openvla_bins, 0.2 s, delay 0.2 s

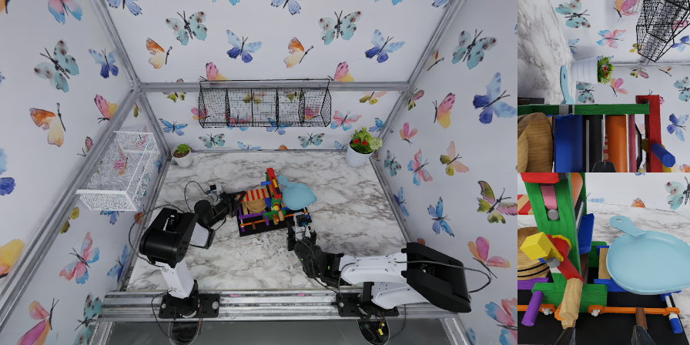R 129 190 811, -22 -55 80, 97 -19 13, 38. L -63 86 869, 73 -53 42, -1 -63 -78, 2. Camera 881, 0 -63 -78

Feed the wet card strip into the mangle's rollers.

128 128 128 128 128 128 103 128 128 128 128 128 128 0
